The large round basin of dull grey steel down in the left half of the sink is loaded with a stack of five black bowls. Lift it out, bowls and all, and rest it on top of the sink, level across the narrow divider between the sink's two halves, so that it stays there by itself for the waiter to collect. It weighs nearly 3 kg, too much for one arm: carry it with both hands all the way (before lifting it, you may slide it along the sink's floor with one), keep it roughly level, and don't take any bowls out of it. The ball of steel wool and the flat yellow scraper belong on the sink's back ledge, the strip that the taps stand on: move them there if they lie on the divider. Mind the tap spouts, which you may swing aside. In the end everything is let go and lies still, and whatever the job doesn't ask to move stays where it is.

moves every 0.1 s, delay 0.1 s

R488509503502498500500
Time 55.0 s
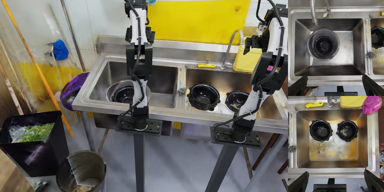C541 R630632476506589545598502483092 L496630500509588547598499482092

R477518505504496500500
R459530505506495500500
R449534504507495500500
R444538503506497500500
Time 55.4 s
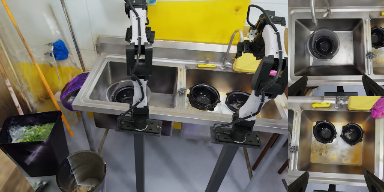C541 R621640480502586550600502492092 L496630500509588547598499482092

R446540504505499500500
R449542505505501500500
R452541506506502500500
R453541506506502500500
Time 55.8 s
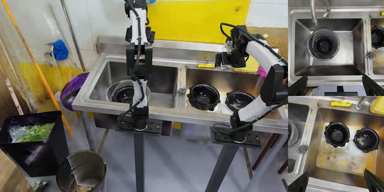C541 R599655483496582557600502503092 L496630500509588547598499482092

R453541506506502500500
R453542508506502499500
R454546508505502498500
R455547508505502498500
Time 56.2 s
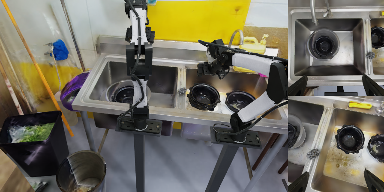C541 R579669487492577563599503510092 L496630500509588547598499482092

R455546509505501498500
R461540508505500498500
R468535506505499497500
R479525504506499497500
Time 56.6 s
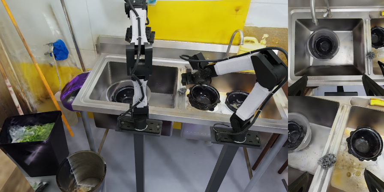C541 R562683491488572568599502514092 L496630500509588547598499482092

R486518502507498497500
R495510500504499497500
R500506499502500497500
R502502499501500497500
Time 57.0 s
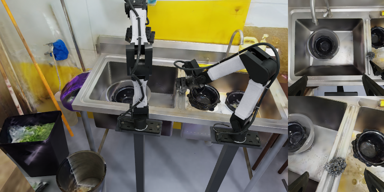C541 R556689492487569572599502517092 L496630500509588547598499482092

R502502499501500497500
R501502499
R501502499
R501502499
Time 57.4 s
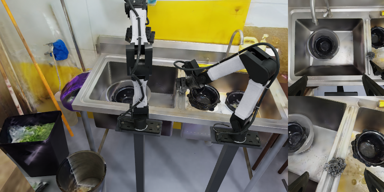C541 R556689492487568572599501516092 L496630500509588547598499482092

R501502499
hold
hold
hold
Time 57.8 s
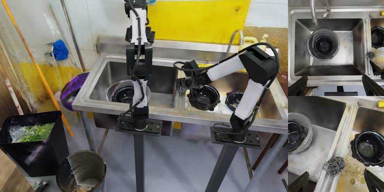C541 R557689492489568572599499517092 L496630500509588547598499482092

hold
R499511504
R498521506
R500524505
R502522504
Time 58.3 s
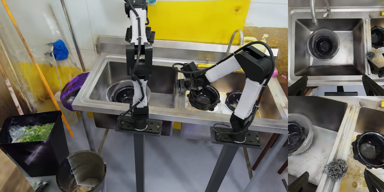C541 R555693493488567573599499517092 L496630500509588547598499482092

R501516505
R501515504
R502514503
R502511504
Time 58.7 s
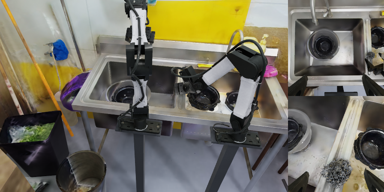C541 R555699494488567573598498518092 L496630500509588547598499482092

R502509504
R502508504
R503509504
R503509504
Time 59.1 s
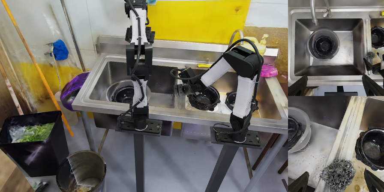C541 R554702494488567573598498518092 L496630500509588547598499482092

R504507504
R504504503
R504502503
R503501503
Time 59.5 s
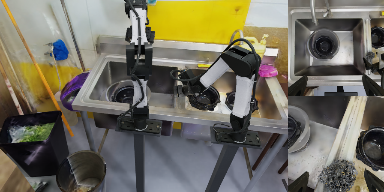C541 R554703495488568573598497518092 L496630500509588547598499482092

R503501503
R503501503
R502501502
hold
hold
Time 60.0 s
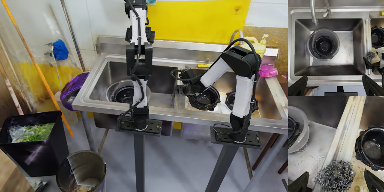C541 R555704495489568572598498517092 L496630500509588547598499482092

hold
hold
R500500501500500500460
R500500501500500500460
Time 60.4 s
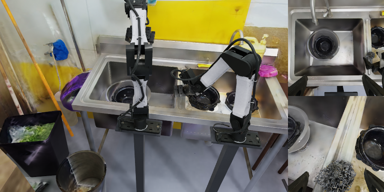C541 R555704495488568572598499518081 L496630500509588547598499482092

R500499501500500500460
R499499500500500500473
R499499500501500500481
R499499500501500500481
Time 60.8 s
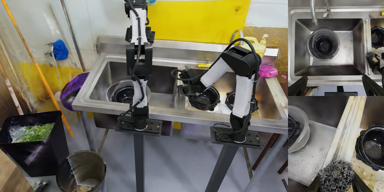C541 R555704495488568572598499518045 L496630500509588547598499482092

R500499500500500500481
hold
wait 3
R500491504
R499483508
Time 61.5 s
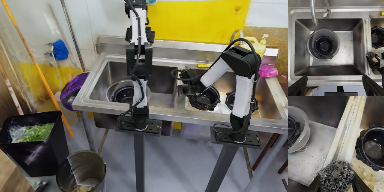C541 R555704495488569572598499518045 L496630500509588547598499482092

R497470523
R494459537503499503490
R490459557505498505490
R488467567505496505490
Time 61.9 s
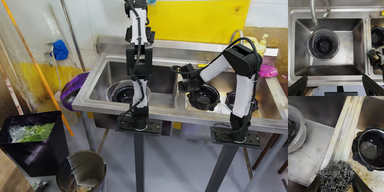C541 R556700502491571570599497516045 L496630500509588547598499482092

R490484571503495503490
R492498567500494500490
R491500567500494500490
R489495570501494501490
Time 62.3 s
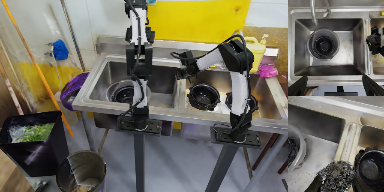C541 R555695525489569571599498517045 L496630500509588547598499482092

R489493571502494502490
R490493571502494502490
R490496570502495502490
R490498570502495502490
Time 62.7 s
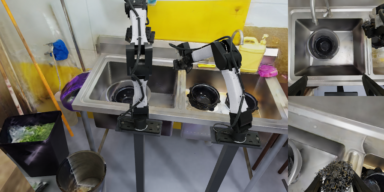C541 R553695549487570571598498520045 L496630500509588547598499482092

R492506559502495502490
R493513548502495502490
R494517532501495501490
R494517522501495501490
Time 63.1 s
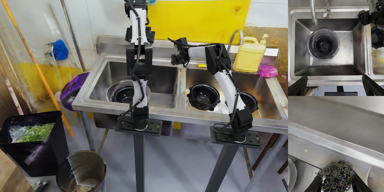C541 R552700567485569570597499522045 L496630500509588547598499482092

R495512514501496501490
R496508511501498502490
R498504508
R499506506
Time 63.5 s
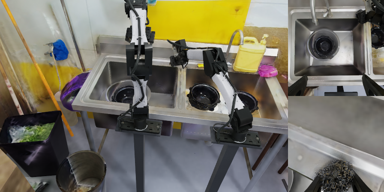C541 R551704572483569570597499525045 L496630500509588547598499482092

R499505504
R500504504
R500504503
R500504503
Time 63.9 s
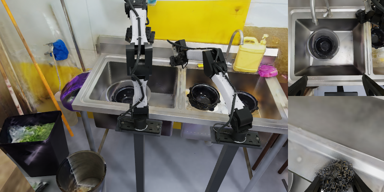C541 R551704572483569571597499525045 L496630500509588547598499482092

R500504503
R500504503
R500504501
R500504500
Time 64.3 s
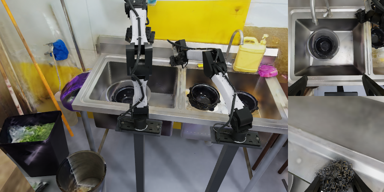C541 R551704573482568571597499525045 L496630500509588547598499482092

R500504500
R500503500
R500503499
R500502499
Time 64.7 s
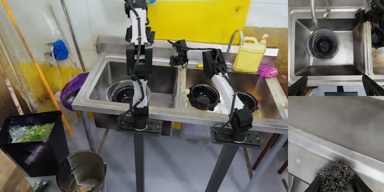C541 R551705573481568571597500526045 L496630500509588547598499482092

R500502499
R500502499
R500502499
R500502499
R500502499
R500502499
R500502499
R500502499500500499539
R500502499500500499539
R500501499500500500525
hold
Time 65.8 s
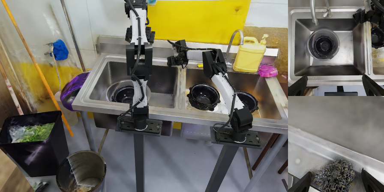C541 R551705573481568571597500526083 L496630500509588547598499482092

hold
hold
R500493498 L492512504499500500493
R500485496 L484524507499500500493
R497469491496503501494 L473543512498500500489
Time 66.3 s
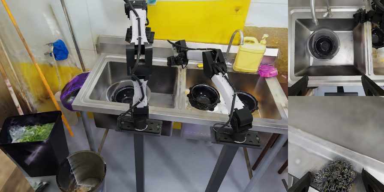C541 R551705573481568571597500526083 L494634502508588547599500484086

R494452487493507502494 L467553514498501500492
R476448474493510504490 L465558513498503500490
R458445468498513506493 L465559514498504500493
R442450456498513507490 L466561515497505499490
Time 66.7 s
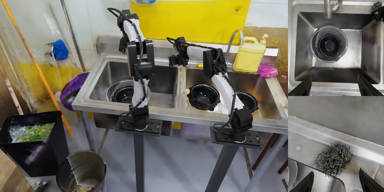C541 R551705565488580558598501519073 L482650507505589546599501487074

R436447452500514508493 L467564515496505499492
R441449452500516509491 L469565515496505498489
R448455453499518508493 L471566515497504498493
R451466455499519508490 L475568514497504498490
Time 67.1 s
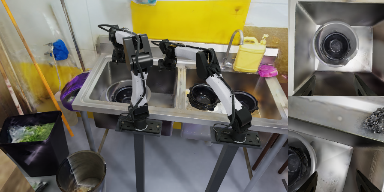C541 R531703545492587548599503510061 L469672514505590543599501487061

R448471460500519510493 L478570513497503498492
R453495465499519510490 L483572513497503498489
R459521470497519509493 L486573512497502498493
R475550478497515505500 L492575511497502498500
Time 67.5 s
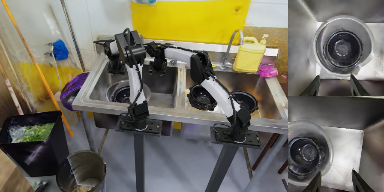C541 R516701529494590543599509496048 L460695521505591542599501486048

R484563485499511503500 L495575510497502497500
R492556491501507502500 L499567507497501497500
R496548493502504500500 L501557505498501497500
R496532495502503499500 L503540502
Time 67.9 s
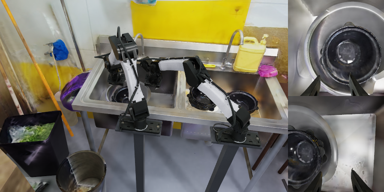C541 R512725523495591540598512485046 L458721526505592540599501485046

R494519496503502499500 L504529501
R493505499504501500500 L505516500
R493497500504501501500 L505509499
R494493501504501500500 L504504500
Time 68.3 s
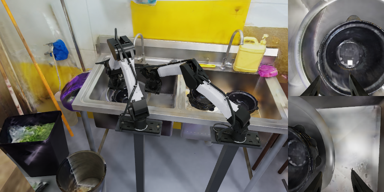C541 R512732522496592539598511484046 L458728526506592539599500485046

R493491502503501500500 L503504500
R493490502504501500500 L503504500
R492490503504500501500 L503503499
R492490504504500501500 L503502499
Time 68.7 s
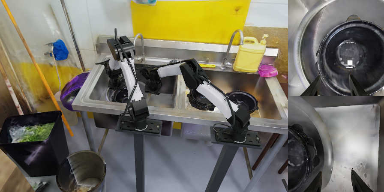C541 R512732521497592539598510484046 L458728526506592539599500485046

R494491504503500501500 L502501500
R495491504
R498494503
R499496501
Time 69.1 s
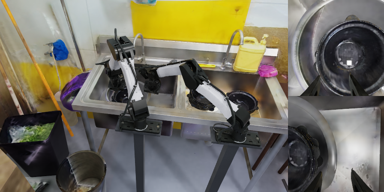C541 R511731522496591542598511484046 L458729526507592539599499484046

R498497501
R498497501
R499497501
hold
hold
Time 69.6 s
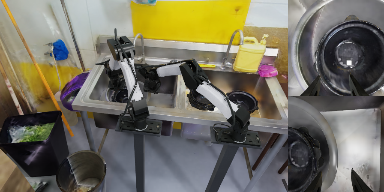C541 R510730523496590542598512484046 L458729526508592539599499484046

hold
R498512502
R497525504
R497536505
R500543502
R501539501
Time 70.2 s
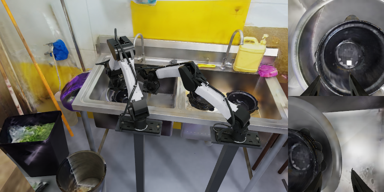C541 R508735524495590543598513484046 L458729526508592539599499484046

R500529502
R499521503
R499518503
R501519501
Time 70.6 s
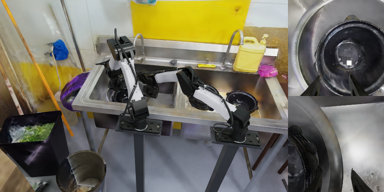C541 R507742525495590543598513484046 L458729526508592539599499484046

R503520499
R504517498
R504517498
R503517499
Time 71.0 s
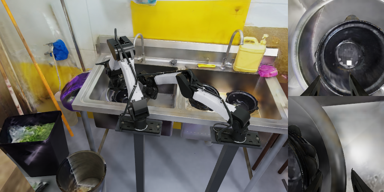C541 R507745526495590544598513484046 L458729526508592539599499484046

R504518499
R505517498
R505515497
R504511498
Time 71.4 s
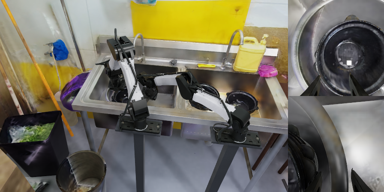C541 R507747526495590544598513484046 L458729526508592539599499484046

R505510498
R505511498
R505511497
R505511498
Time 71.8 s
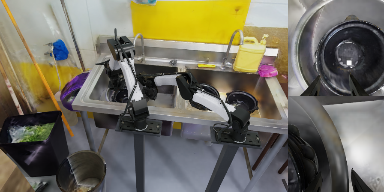C541 R507747526495590544598513484046 L458729526508592539599499484046

R504508498
R502504499
hold
hold
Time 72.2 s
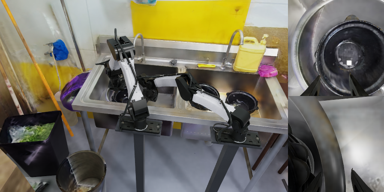C541 R507750526496590542598512484046 L458729526508592539599499484046

hold
R500500500500500500460
R500499500500500500460
R503501499499500499475
R501501497500494496479
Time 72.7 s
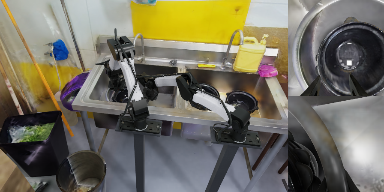C541 R507749527494590543596516479021 L458729526508592539599499484046

R500501496500494496480
R500501496500494496480
R506501494500494496490
R511501492500495496490 L499500500
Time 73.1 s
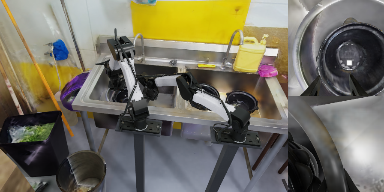C541 R507749527494590543596517479021 L458729526508592539599499484046

R515501490499496496490 L498501500
R516501491499497496490 L497501500
R516501492499498496490 L497502501
R517501493499499496490 L496501502
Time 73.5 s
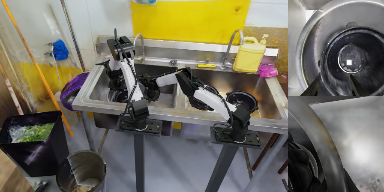C541 R509749525493590544597516483021 L458729526508592539599498484046

R520501493499499496490 L494500503
R523500493499500497490 L492499504
R527501492499500497490 L490498505
R529500493499501497490 L489497506
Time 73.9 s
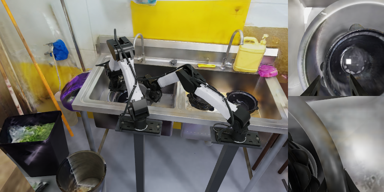C541 R512749522492590544598516485021 L459731525508592537599497485046

R523500495499501497490 L490496508
R523500496499502497490 L490495509503501502500
R524499497499502497490 L490494510503501502500
R525500497499502497490 L490494509503501502500
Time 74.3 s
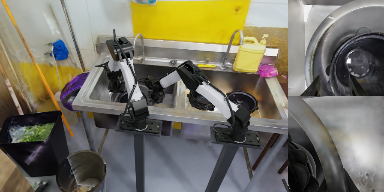C541 R516749519492590544598516487021 L458732524508593537599497485046

R523500499499503497490 L490494510503501501500
R523499500499503497490 L490494509503500501500
R524499500499504498490 L490494509503500501500
R526499499499504498490 L491494508503501501500
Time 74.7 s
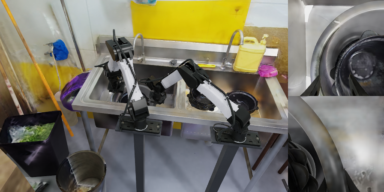C541 R517749518491590544598515488021 L457732525508593537599497485046

R525499500499504498490 L491494509503501501500
R522499502499504498490 L491494509503501501500
R520499503499505498490 L492493509503501501500
R519499503499505498490 L493493509503501501500
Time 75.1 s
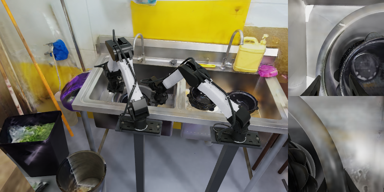C541 R519749517491590543598515489021 L456732525508593537599498485046

R519499503499505498490 L493493508
R519499503499505498490 L495494506
R518499503499505498490 L497497503
R516499504499505498490 L499498502
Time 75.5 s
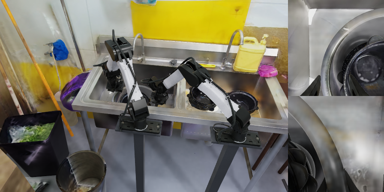C541 R520749517491590543598515489021 L455731526507592539599499484046

R514499505499505498490
R513499505500505498490
R511499505501505498490
R509499506501505499490
